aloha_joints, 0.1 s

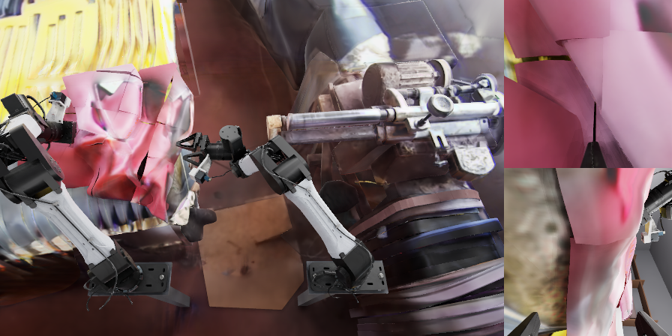R joints 38 162 98 55 -46 -93, 410 192 -16, 9 99 -11, 8 10 99, 79. L joints 36 125 90 -27 22 38, 452 542 41, 56 -4 -83, -12 -99 -3, 0. Camera -123 -27 887, 46 -1 -89, -1 -100 1
[0.631, 2.188, 1.566, -0.467, 0.378, 0.662, 0.00, 0.671, 2.821, 1.705, 0.957, -0.806, -1.622, 0.83]

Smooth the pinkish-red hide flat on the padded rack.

[0.628, 2.190, 1.564, -0.457, 0.370, 0.660, 0.00, 0.642, 2.798, 1.585, 1.124, -0.763, -1.634, 0.84]
